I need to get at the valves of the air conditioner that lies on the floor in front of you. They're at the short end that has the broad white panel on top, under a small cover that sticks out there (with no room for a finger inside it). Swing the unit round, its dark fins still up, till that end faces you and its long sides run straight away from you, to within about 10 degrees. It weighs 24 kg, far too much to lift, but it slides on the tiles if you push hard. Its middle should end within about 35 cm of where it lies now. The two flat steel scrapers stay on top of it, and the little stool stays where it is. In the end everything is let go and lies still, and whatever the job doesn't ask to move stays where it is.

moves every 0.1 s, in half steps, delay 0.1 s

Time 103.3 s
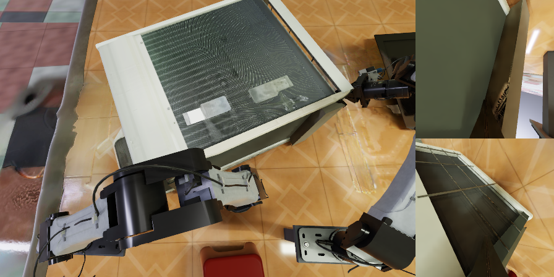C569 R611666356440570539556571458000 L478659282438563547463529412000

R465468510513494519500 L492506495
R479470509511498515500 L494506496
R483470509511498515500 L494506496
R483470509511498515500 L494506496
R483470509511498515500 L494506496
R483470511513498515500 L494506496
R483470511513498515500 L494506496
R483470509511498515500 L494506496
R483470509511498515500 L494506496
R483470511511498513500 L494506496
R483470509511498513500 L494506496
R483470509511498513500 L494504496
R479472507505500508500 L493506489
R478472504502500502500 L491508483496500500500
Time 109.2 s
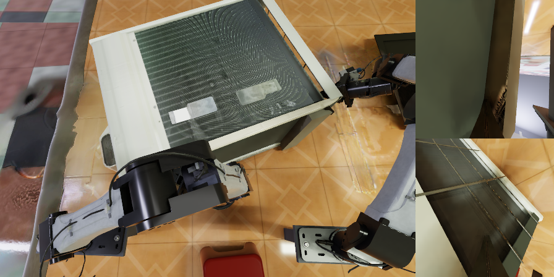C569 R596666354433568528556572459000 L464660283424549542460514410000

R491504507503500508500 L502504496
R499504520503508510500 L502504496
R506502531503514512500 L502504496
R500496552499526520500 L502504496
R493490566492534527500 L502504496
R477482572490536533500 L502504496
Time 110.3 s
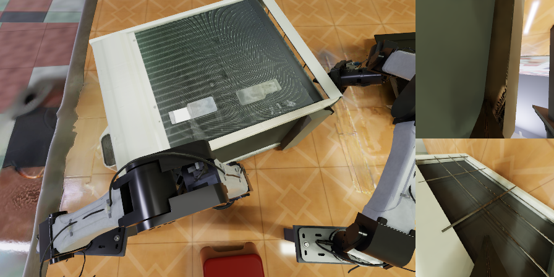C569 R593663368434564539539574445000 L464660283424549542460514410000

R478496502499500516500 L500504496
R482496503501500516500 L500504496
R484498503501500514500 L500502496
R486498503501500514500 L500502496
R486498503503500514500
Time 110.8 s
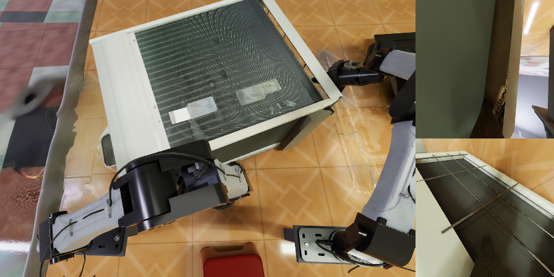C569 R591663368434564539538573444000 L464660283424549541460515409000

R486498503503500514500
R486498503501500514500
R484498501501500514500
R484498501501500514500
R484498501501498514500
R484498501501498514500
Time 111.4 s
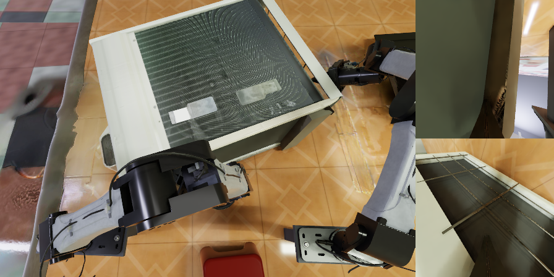C569 R591663369434564539538573443000 L464660283424550541461515409000

R486498501503498514500
R486498503503498514500
R486498503503498514500
R481494509505498512500 L496500498500504494500
R475492512505496510500 L494500498501508488500
R449486510505490518500 L478494494496504496500
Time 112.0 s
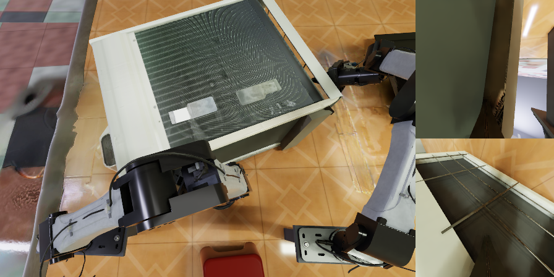C569 R591663368433564538537573443000 L464662283425552541461517409000

R423480508506486525500 L463482487491500509500
R383470504507478537500 L442482476484494521500
R342462495504470548500 L418484464478488530500
R307452486504462560500 L397482452471482538500
R273442479503456570500 L376480441467478546500
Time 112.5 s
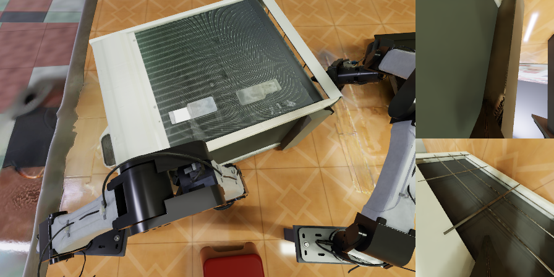C569 R590663369434564539539574444000 L464663283428555543461519410000

R255436474502452576500 L366478436462474549500
R238430467502448582500 L355476429460472553500
R232430462502448586500 L351474425460468555500
R226428458501448590500 L351474421458466555500
R225430448497448590500 L349474421460466553500
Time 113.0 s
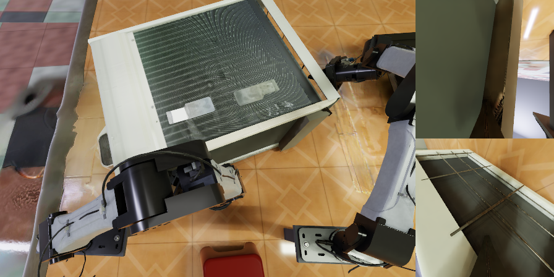C569 R588661371433563538540574446000 L462663282427553542460517410000

R228430436493448590500 L349474419460468549500
R232432432494450586500 L353474421462470547500
R240432433494452582500 L357474423463470543500
R500500500500500500500 L500500500500500500500
R500500500500500500500 L500500500500500500500
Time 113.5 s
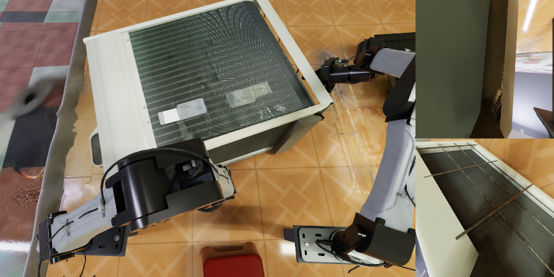C569 R582661369427558537536578449000 L454662281422548541459511409000

R488498499 L504500498
R486492501500496506500
R486488505503496508500
R483486509505496508500
R483486509505496508500 L500496502
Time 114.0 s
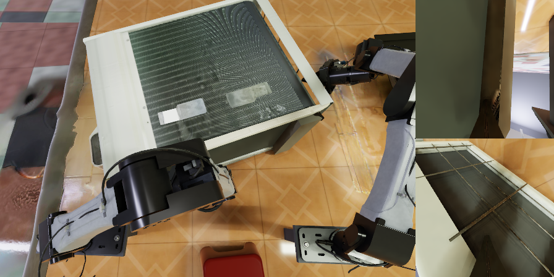C569 R582662368429562535539575446000 L454662280422549539461510409000

R483486507505496510500 L500496502
R483486507505496510500 L500496502
R483484509505496510500 L500496502
R483486507505496510500 L500496502
R475490508507496511500 L495486510502506496500
R467494508507494513500 L491478515503512490500
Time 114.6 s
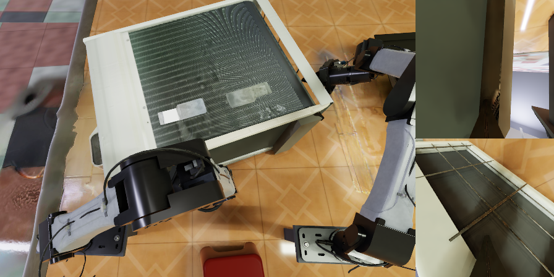C569 R582662368429562535539575446000 L454662280421548539461509408000

R442488502505488520500 L479478509500508496500
R420482494502484528500 L464476501495504508500
R380470489503476538500 L440478492489498519500
R341460482504468548500 L417476480484492529500
R307448474504462558500 L398472471479488537500
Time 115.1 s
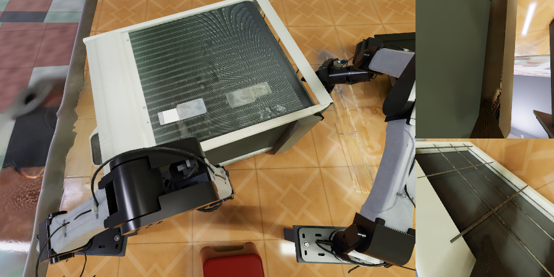C569 R582662369430562535540575447000 L454662281425552540460512409000

R276438466503454568500 L379468459475482544500
R259432454499450574500 L367464454470480548500
R243426449498446580500 L355462447468478552500
R235422447498446582500 L352460445468476554500
R231420444498446586500 L354460441468476554500
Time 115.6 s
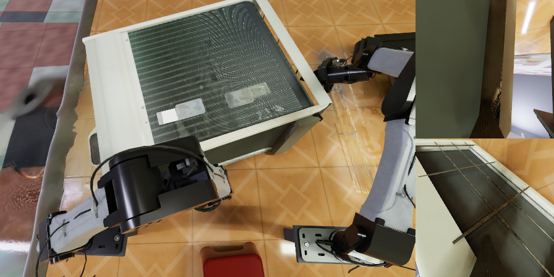C569 R580662369429561535540576449000 L452661281423550540460510409000

R232420438498446586500 L356460439468476550500
R234418433496448586500 L360462438469478546500
R245420427496450584500 L368466440469478542500
R255420426492452578500 L376468443471478536500
R263420427491452574500 L386470446472478532500
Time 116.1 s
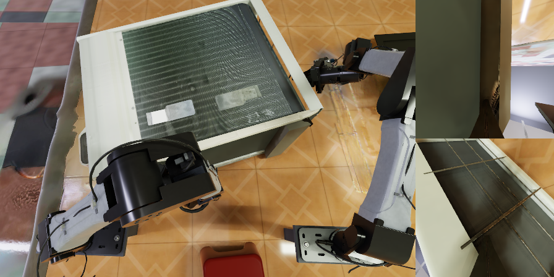C569 R572661368423555533537580453000 L443659280418543538460503409000

R269420427493454572500 L392472446474480528500
R273418427493454570500 L397474448474480524500
R277418426491454570500 L399474451476480522500
R279418426491452570500 L399474451476480522500
R279418424491452570500 L397474450474482524500
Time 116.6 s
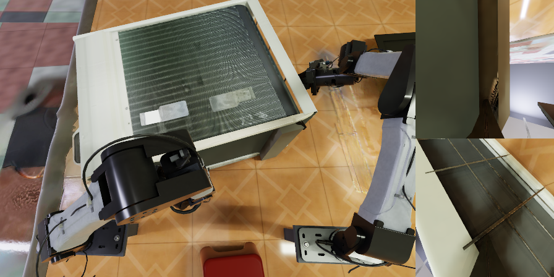C569 R568660366422553533536581453000 L437658279417541538459501409000

R277418422493452570500 L395472452474484524500
R277416420493450568500 L393472452474484526500
R275416417491450568500 L391472452474484526500
R276414415491448570500 L389472452476484528500
R276414414491448570500 L391472452476484528500
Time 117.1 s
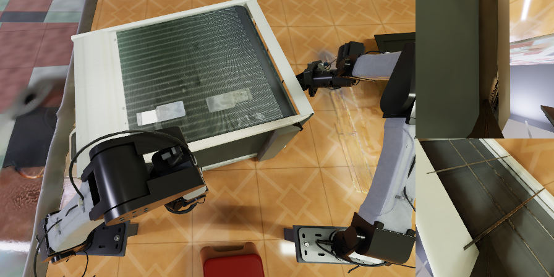C569 R566660365423554535535581453000 L434658279419543539457501410000

R278412414493446570500 L391470452476486528500
R278412414493446570500 L393470454476486526500
R280412412493446570500 L393470454476486524500
R280410412493446570500 L393470454476486526500
R282410410493444568500 L393470454476488526500
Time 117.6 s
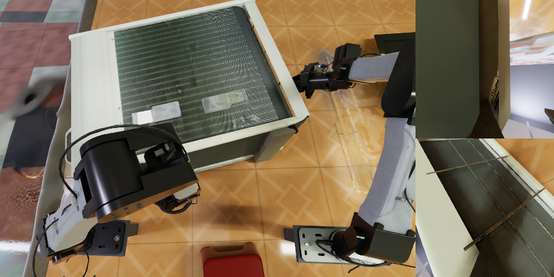C569 R563660364423553536534581452000 L430658279419544540456501410000

R282408408493442568500 L393470454476490526500
R282408408493442568500 L393470454476490526500
R282406408495442570500 L395470456476490528500
R282406406495442570500 L395468456476490528500
R282406404493440570500 L395468456478490526500
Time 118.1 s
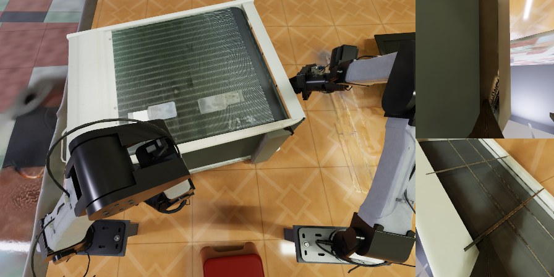C569 R560660362424554536534581451000 L426657280420544541454501411000

R284404404493440568500 L397468456478492526500
R284404404495438568500 L397468456478494526500
R285404402495438568500 L397468456478494526500
R285402402495438568500 L397466458478494526500
R285402400495438568500 L397466458478494528500
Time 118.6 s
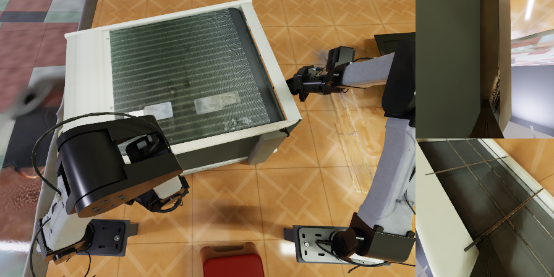C569 R557660361425555537534580451000 L423657280422545543453502412000

R331422424496452554500 L432478473485498519500
R379444449497466542500 L465488489493500510500
R424462466496478530500 L494496502500502498500
R465480481495492518500 L521502516505506488500
R507494492496502506500 L544506527511508481500
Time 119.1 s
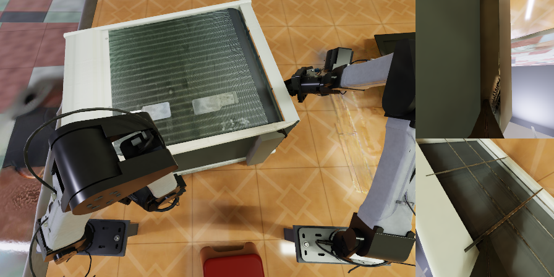C569 R556660361426555538533580450000 L421657280422546543452501412000

R546510503494514494500 L569508539516510473500
R542508503494512496500 L561502541518512477500
R530502502498510498500 L557496542518512479500
R518494501500506504500 L545490537515512485500
R508492499500502506500 L542488535515512487500
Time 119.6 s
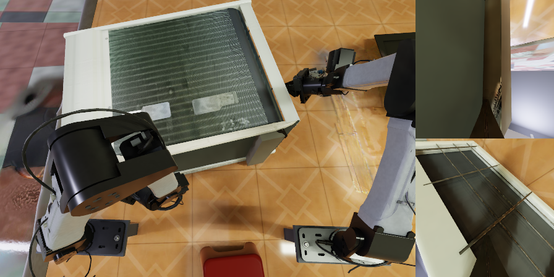C569 R560663361430560540535576446000 L424660280424551541454504411000

R506488500499502508500 L540488535517512489500
R506488500501500508500 L539488537517512489500
R504488500501500508500 L541488537517512489500
R504488500501500508500 L539488537517512489500
R504488500501500508500 L539488537517512489500
R506488500501500508500 L540488535517512489500
R504488500501500508500 L540488535517512489500
R504488500501500508500 L539488537517512489500
R500488500501500508500 L539488537517512489500
R500488500501500508500 L539488537517512489500
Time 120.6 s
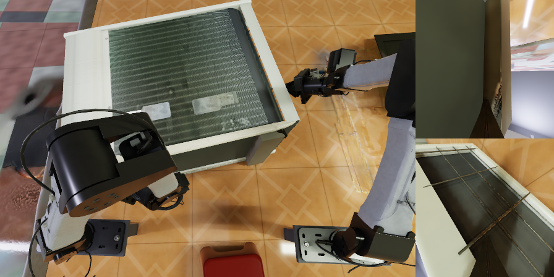C569 R560663361431560540535576446000 L424660280425551541454504411000

R500500500500500500500 L500500500500500500500
hold
hold
L502496506
R496496500 L501496508504504502500
R496496500 L501496510504504502500
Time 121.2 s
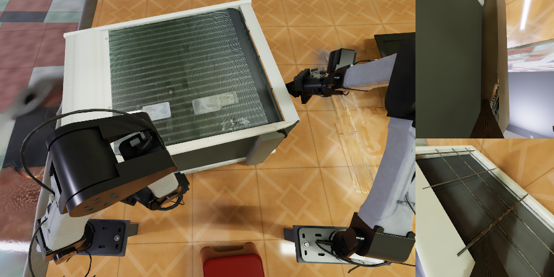C569 R561663361432562540536575445000 L424661279424553539456503410000

R517496483500502502500 L520490501504522502500
R538496469500506502500 L539486493504540502500
R547494433510500495500 L581482490518548479500
R550478413525492488500 L615480494529546454500
R541468399540480479500 L648482511540522421500
R534468394548472471500 L655484521543500405500
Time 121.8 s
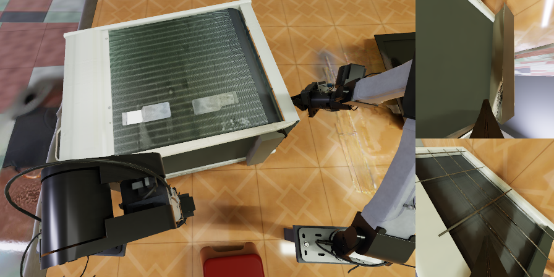C569 R567666347435563542538575445000 L436659276443557559436514424000

R528476390552468468500 L652484529542480397500
R526480388557464464500 L660484530540474395500
R526482386557466460500 L664480532538468392500
R526480388557466458500 L666476532534464392500
R506482390553464458500 L664480538530460396500
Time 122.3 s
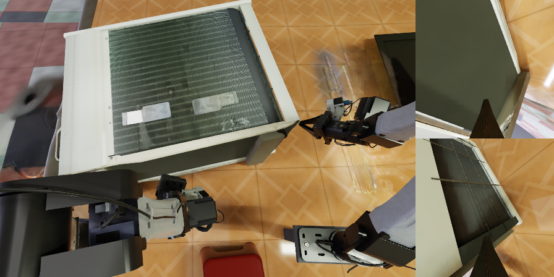C569 R574664322441564550561575476000 L465661280477569568472562427000

R488486395553458458500 L659488546527458402500
R442492420547444465500 L649502551522458413500
R412496443542434473500 L636508554520458423500
R409494489535438483500 L612504556517464437500
R416494518527448492500 L588498561516468449500
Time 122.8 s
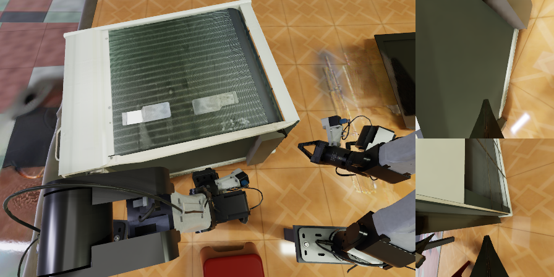C569 R567664304441564550578560516000 L497664286502568573529570434000

R434496529518462497500 L552492564514472467500
R443498534516470501500 L533490567514476479500
R452500525510476503500 L519486564513480485500
R457500517508480505500 L514484559513482489500
R453498507506480506500 L508484549513484491500
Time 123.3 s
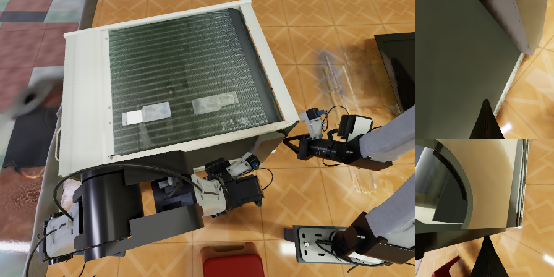C569 R557663309435563543576553537000 L505666295503567575548565441000

R448498496503478508500 L509482545513486491500
R449498490505478508500 L506482534513490493500
R451498490505476508500 L506482529512492495500
R453496491507476509500 L508482523512494495500
R452496493509474509500 L508482523512494495500
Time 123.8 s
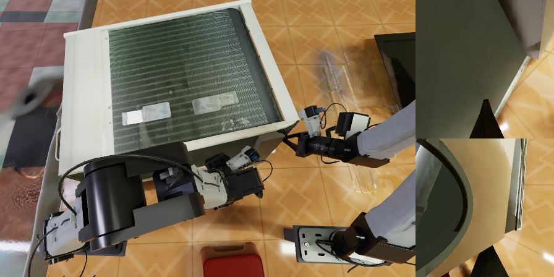C569 R557664310436564543577553535000 L505666298501566575552564443000

R453496491507474509500 L508482523512494495500
R453496491507474509500 L508482523512494495500
R452494493509474509500 L508482523512494495500
R452494493510474507500 L508482523512494495500
R452494493510474507500 L505484520510494497500
R453494491509474509500 L503488514508496499500
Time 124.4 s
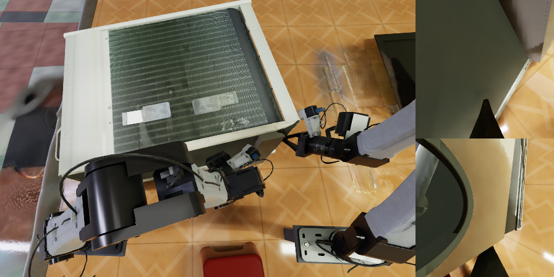C569 R557664310436564543577553535000 L506665300501564577553564445000

R453494491510474507500 L501494508
R453494491510474507500 L502494506
R453494491510474507500 L502494506
R452494493510474507500 L502494506
R452494493509474509500 L502494506
R453494491509474509500 L502494506
R452494493510474507500 L502494506
R452494493510474507500 L500494506
R453494491509474509500 L500494506
R453494491509474509500 L500494504
R452494493510474507500 L500494504
R500500500500500500500 L500500500500500500500
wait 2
R494498500
R494498500
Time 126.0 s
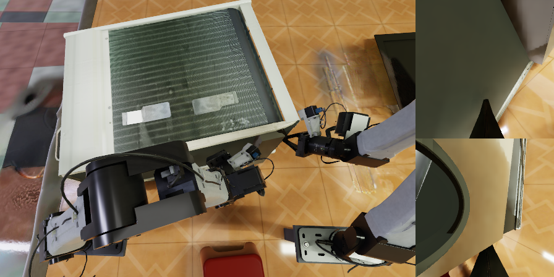C569 R557664310437565543578553535000 L506665300501563577554565446000

R494498498
R480494499506488504500 L496496506502498500500
R464490497509480509500 L491494509
R461480509515478509500 L480486525508492503500
R456470523521476512500 L467480540514486505500
R449450542531470514500 L445468562523476510500
R439432562541466517500 L424456583531468512500
R432414577551460520500 L404444601541460515500
R423396593561456520500 L385434618549450520500
R419386600567452521500 L372426627553446522500
